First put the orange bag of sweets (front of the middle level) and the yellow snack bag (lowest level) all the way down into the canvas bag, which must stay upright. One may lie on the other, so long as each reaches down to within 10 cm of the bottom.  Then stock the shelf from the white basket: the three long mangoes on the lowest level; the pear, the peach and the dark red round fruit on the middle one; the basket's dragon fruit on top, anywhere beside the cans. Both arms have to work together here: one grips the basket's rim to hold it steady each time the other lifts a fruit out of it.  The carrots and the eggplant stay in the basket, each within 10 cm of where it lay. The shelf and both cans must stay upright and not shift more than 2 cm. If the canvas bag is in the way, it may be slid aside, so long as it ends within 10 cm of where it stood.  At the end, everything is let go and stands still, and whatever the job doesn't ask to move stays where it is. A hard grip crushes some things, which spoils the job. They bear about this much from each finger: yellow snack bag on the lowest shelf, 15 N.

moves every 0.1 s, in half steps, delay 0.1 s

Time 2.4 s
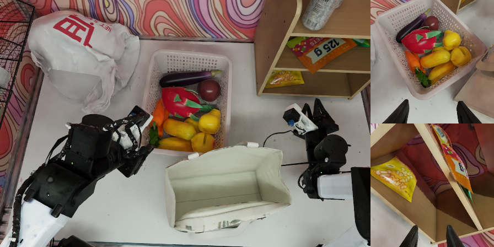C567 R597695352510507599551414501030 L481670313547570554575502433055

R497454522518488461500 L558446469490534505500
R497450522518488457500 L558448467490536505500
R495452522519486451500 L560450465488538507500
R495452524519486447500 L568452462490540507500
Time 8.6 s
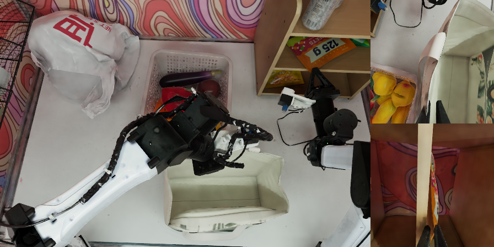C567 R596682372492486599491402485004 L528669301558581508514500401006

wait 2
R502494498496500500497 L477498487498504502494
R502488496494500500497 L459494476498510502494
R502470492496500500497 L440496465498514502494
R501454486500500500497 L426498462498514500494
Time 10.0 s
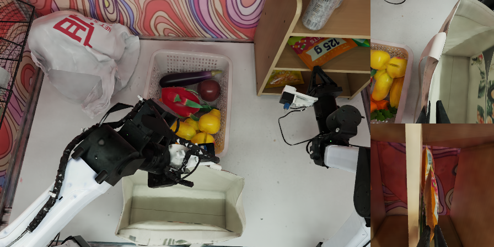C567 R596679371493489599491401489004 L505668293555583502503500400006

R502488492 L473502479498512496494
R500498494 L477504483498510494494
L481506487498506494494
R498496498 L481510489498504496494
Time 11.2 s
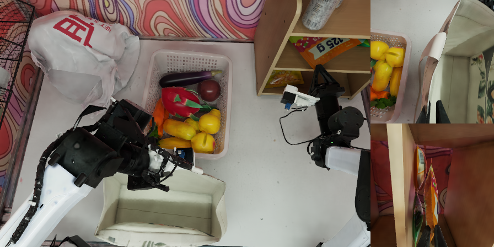C567 R596676370493486599490402485004 L496668291556583501500501400006

R500504502 L499506490496502496494
R500504502 L502506492
L502504496
R500504502
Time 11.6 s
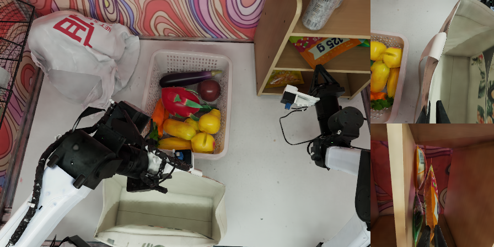C567 R596676370493486599490402485004 L496669290557582499499500400006

hold
hold
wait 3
R499496474 L500502502500500500514
R497490448502498500497 L500502502500500500514
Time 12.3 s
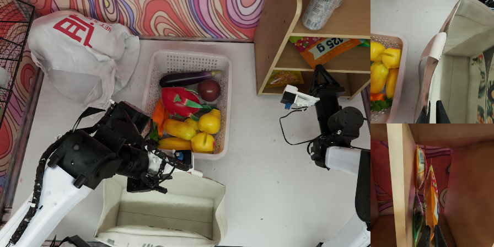C567 R596676370493486599490402485004 L496669290558582499499499400007

R494500424494498502497 L500500502500500500526
R493494412492498504497 L500500502502500500516
R490476414492498506497 L494486492496500504509
R486476419486498509497 L485472481490500509500
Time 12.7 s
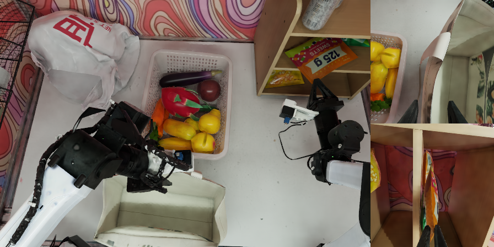C567 R594679359492491599491401491004 L496669290557582498499499400033

R483482435483496511497 L489444491492496504500
R481494449481496511497 L498424504496492500500
R482508463479496511497 L503424514498490498500
R476518465475494511497 L498442534496478494500
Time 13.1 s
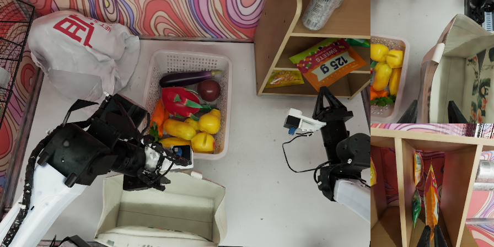C567 R593670349492491599493401491004 L495660290558582499500499400034

R470518464473492513497 L493458554494466492500
R466510462473492513497 L486482569491456490506
R466506460473492513497 L488494575493454490506
R466512462473492513497 L488508579495452488500
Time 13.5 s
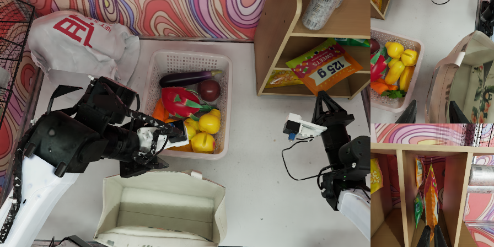C567 R589667344488497599496400497004 L493654298560579508516497401038

R468514464471494516497 L488520581493450488500
R468512468471494516497 L484530583493448488500
R468506468471494516497 L484528585497448488500
R470496470473496513497 L480530585501448488500
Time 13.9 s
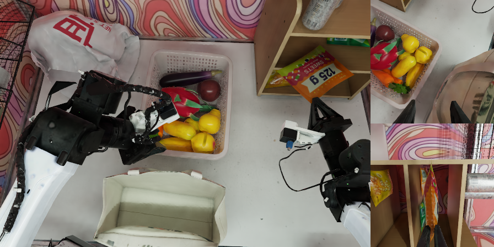C567 R583666339483506598501400506004 L491659308561577517539490408039

R470482470477496513497 L479528587503446490500
R470478470477496513497 L477526587505444490505
R470478468477496515497 L475524589505444490505
R468480466475496515497 L473526590505444490500
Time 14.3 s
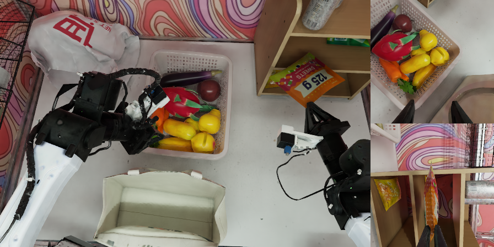C567 R578663334479513597505401514004 L488667318558576528559483421043

R466480462473496515497 L471526590505442490500
R466484458469496516497 L471532590506442492500
R468488454465496516497 L471538592504442492500
R461480448463496518497 L471542592502444492500
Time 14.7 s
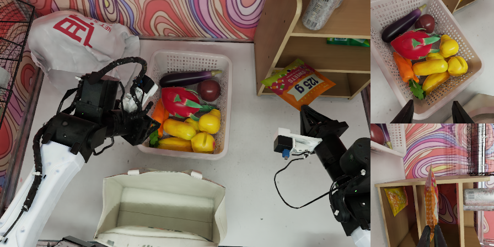C567 R572658330473521594509403524004 L484674328553575540576479438044

R455474442463494518497 L471546594500444492500
R468482454471498514497 L478528573504456496500
R469480452471496514497 L478526571504458496500
R467478448467496516497 L474530571502456496500
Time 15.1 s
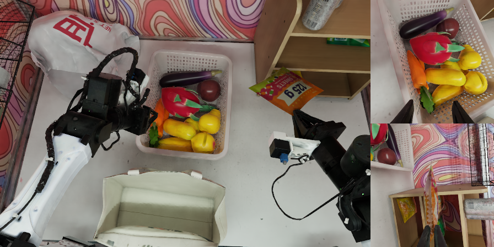C567 R564652323467530589514408536004 L481682338545575548587474459044

R474482457473498511497 L477526561502462498500
R468474454473496513497 L475538561496460500500
R465478450469496514497 L475542563496460500500
R474488459471498512497 L479530555498466500500
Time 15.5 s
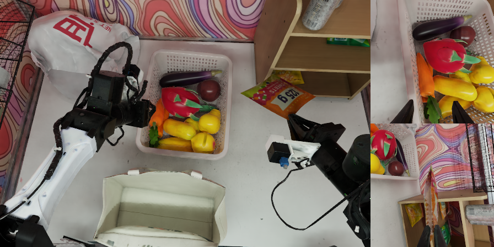C567 R559647318461535585517412544004 L479688344539577551592472472044

R470480454471496514497 L483524557500472502500
R465480450467496514497 L487516559502476502500
R470488458470496510497 L491504555504480502500
R468480454471496512497 L490494545508484502500
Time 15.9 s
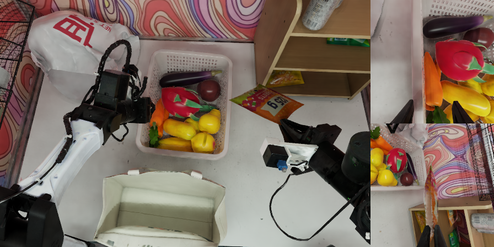C567 R552641313454541579520418554004 L478696348534580549594470484044

R469480450467496512497 L492480534510488503500
R476486455472496509497 L492476532512490503500
R471480451471496512497 L492476530512490503500
R467480446467494512497 L494478530510492503500
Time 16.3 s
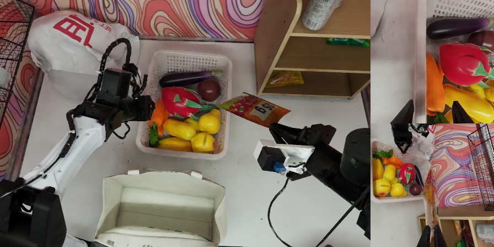C567 R545635308448545573522425562004 L477697350533580550594470486044

R472486453470496508497 L495482526510494501500
R471482451470496510497 L497490518506496502500
R469484446466494510497 L496502506
R459474438460492510497 L498504502
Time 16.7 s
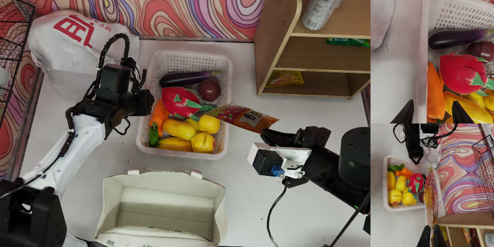C567 R537629302441549564522434571004 L477694353530578554595472488044

R455466434461490512497
R454472430457490512497
R456480426454490510497
R456486424450488509497
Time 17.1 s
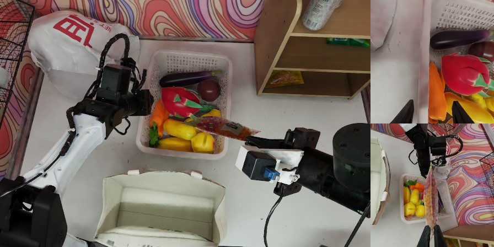C567 R529621296434551555522444580004 L476694353530578554595472488044

R458490422448488507497
R458496418444488505497
R462502416442488503497
R478512431452490499497
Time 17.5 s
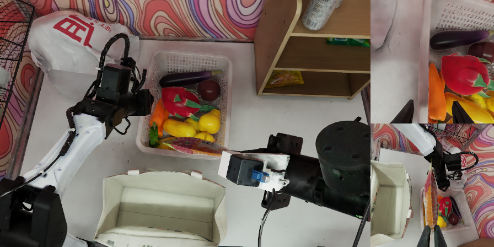C567 R518615287426554539519461590004 L477694353530578555595472488044

R485520439454492494497
R487524441458492492497
R483520441460490494497
R487520445462492494497
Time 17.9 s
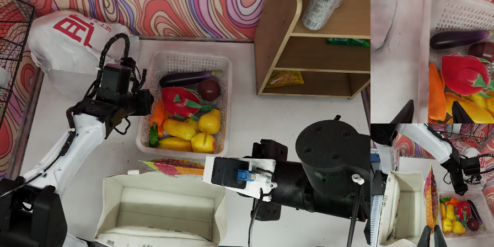C567 R513615280423558527515476596004 L477694353530578555595472488044

R492518454468494494497
R494514462476494493497
R494512466480494495497
R496512470482494495497
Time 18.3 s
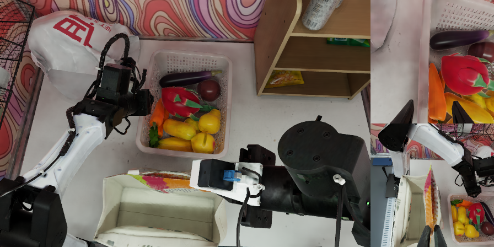C567 R508615277422560519513486598003 L477694353530578555595472488044

R496512470484494495497
R494510470484494495497
R497510472486494495497
R503514476486494493497
